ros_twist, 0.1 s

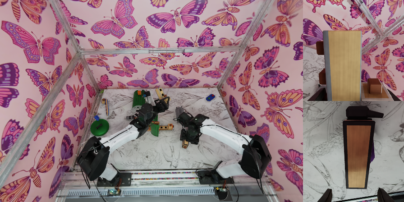R 193 -152 95, 0 1 -100, -27 -96 -1, 57. L 379 -4 294, 81 -59 -3, -38 -57 73, 74. Camera -105 73 888, 62 0 -78, -2 -100 -1

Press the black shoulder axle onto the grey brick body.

right_twist: {linear: {x: 0.001, y: 0.000, z: -0.060}, angular: {x: 0.00, y: 0.00, z: 0.00}}
right_gripper: {position: 0.057}
left_twist: {linear: {x: 0.000, y: 0.000, z: 0.000}, angular: {x: 0.00, y: 0.00, z: 0.00}}
left_gripper: {position: 0.033}
